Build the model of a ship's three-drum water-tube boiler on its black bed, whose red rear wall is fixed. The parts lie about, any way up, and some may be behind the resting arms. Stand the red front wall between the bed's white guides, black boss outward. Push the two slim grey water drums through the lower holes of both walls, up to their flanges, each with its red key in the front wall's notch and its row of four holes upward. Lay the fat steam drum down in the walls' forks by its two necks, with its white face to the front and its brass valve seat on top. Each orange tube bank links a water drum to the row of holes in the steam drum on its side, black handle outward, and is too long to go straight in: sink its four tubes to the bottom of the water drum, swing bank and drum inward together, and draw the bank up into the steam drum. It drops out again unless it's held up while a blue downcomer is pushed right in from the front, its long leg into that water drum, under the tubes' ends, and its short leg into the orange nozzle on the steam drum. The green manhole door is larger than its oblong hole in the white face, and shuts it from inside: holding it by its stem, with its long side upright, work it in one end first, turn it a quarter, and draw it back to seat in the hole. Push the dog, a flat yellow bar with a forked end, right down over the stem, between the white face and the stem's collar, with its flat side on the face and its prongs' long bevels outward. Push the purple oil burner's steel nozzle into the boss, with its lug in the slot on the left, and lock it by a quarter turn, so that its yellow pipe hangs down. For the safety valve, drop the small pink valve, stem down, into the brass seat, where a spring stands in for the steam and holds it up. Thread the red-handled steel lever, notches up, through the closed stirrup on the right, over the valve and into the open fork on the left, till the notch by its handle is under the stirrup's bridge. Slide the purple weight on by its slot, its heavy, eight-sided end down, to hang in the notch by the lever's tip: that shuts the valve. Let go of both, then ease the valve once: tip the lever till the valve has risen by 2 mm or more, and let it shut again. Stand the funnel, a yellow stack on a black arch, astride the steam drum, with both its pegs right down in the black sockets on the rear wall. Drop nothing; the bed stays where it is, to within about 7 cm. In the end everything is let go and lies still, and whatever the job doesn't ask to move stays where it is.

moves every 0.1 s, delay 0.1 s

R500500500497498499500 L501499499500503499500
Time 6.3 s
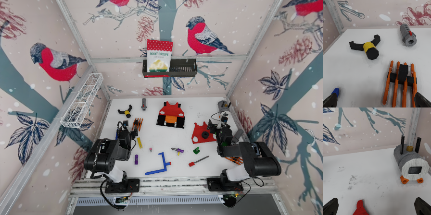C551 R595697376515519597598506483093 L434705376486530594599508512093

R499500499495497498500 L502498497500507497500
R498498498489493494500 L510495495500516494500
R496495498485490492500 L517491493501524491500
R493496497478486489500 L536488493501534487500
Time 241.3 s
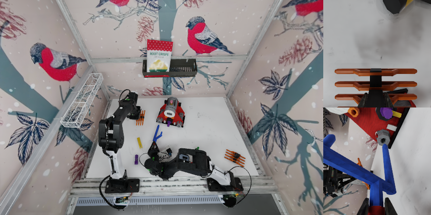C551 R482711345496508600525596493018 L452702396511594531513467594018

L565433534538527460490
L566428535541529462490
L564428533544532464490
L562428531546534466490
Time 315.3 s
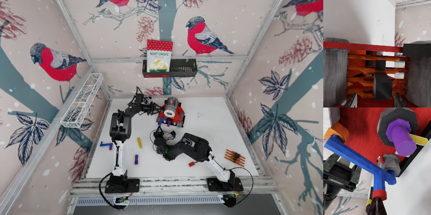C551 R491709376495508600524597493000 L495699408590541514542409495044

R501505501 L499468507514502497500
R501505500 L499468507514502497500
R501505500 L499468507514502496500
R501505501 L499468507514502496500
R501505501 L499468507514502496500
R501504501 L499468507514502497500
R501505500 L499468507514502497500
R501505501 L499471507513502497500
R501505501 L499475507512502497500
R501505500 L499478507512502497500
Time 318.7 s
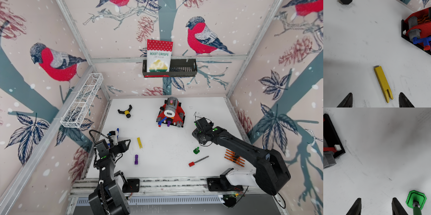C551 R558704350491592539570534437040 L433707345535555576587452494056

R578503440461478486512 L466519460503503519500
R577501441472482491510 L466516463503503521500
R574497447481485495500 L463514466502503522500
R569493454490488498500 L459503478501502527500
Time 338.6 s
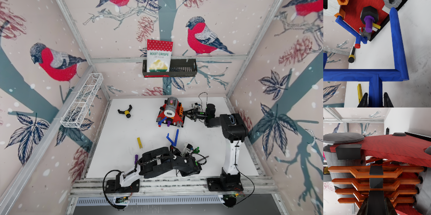C551 R539697397404507528506600498018 L512711336469531590549586487017

hold
R499498499
R499498499
R499498499
R499498499
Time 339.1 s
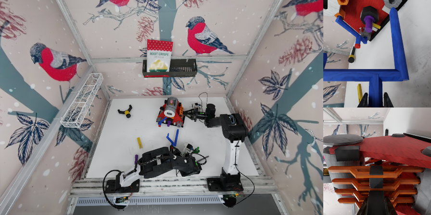C551 R539698397404507529507600498018 L512711336469531590549586487017

R499501499
R500504499
R500504499
R500507499
R501510499
R501511499
R501514499
R501516498
R501515498
R501516498
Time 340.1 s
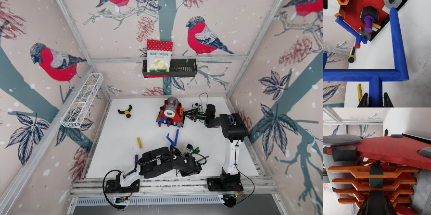C551 R540699397405507529507600498018 L512711336469531590549586487017

R501516499
R501515499
R501513499
R501510499
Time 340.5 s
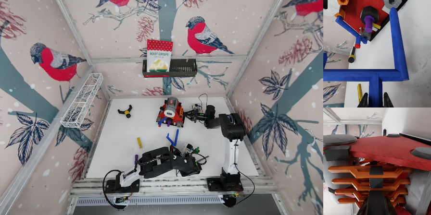C551 R540701397404507529506600498018 L512711336469531590549586487017

R500509499
R500508499
R500504499
hold
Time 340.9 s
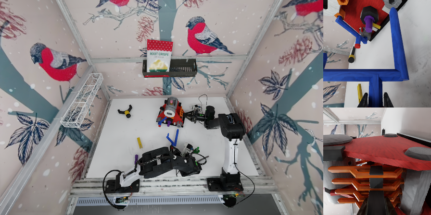C551 R540703397404507529506600497018 L512711336469531590549586487017

hold
hold
hold
hold
hold
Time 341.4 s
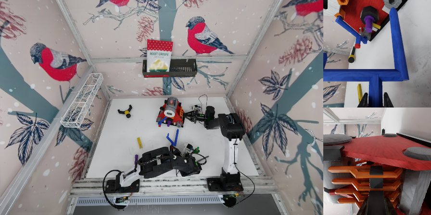C551 R540704397404507528506600498018 L512711336469531590549586487017

hold
R499499499500500499490
R499499499499500498490
R498499499498500497490
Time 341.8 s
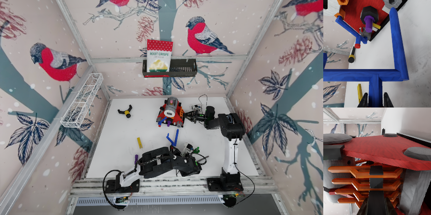C551 R540704397404507528507600499018 L512711336469531590549586487017

R498498500498500496490
R498499500497501496490
R497499500497501495490
R497499500497501495490
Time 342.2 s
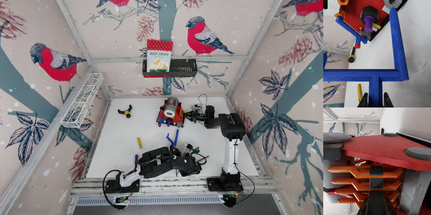C551 R540704397404508528509600499018 L512711336469531590549586487017

R497499500496501495490
R497498500497501495490
R497499500497501494490
R497499501496501494490
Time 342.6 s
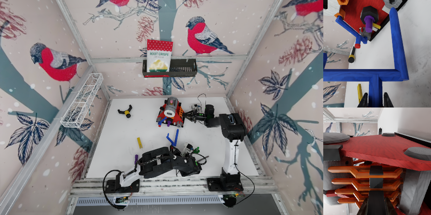C551 R539704397404511527511599498018 L512711336469531590549586487017

R497499501496501494490
R497499501496502493490
R497499501497502493490
R497499501497502493490
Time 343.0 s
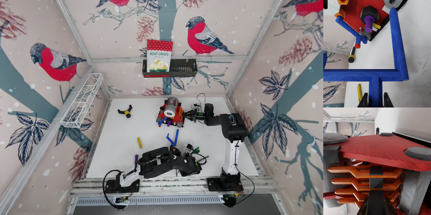C551 R539703397405516527515599497018 L512711336469531590549586487017

R498499501496502493490
R498499501496502492490
R498499501496502492490
R497499501496502492490
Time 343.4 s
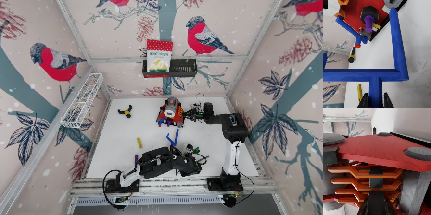C551 R538703398406520526519598496018 L512711336469531590549586487017

R497499501496503492490
R497499501496503491490
R497499501496503491490
R496499501496503490490
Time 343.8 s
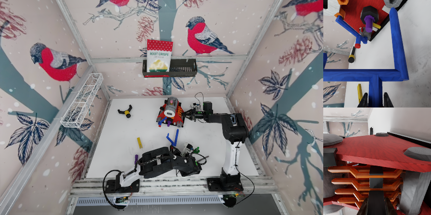C551 R538703398407524526524597495018 L512711336469531590549586487017

R496499500496502490490
R496499500496502490490
R495499500496502489490
R495499500496503489490
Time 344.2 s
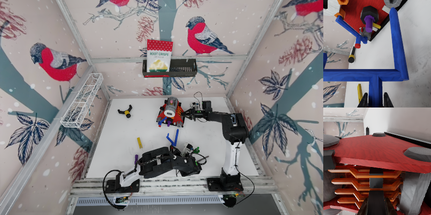C551 R537703398408530525529596493018 L512711336469531590549586487017

R495499500496503488490
R495499500496503488490
R495499500496503487490
R495499500496503487490
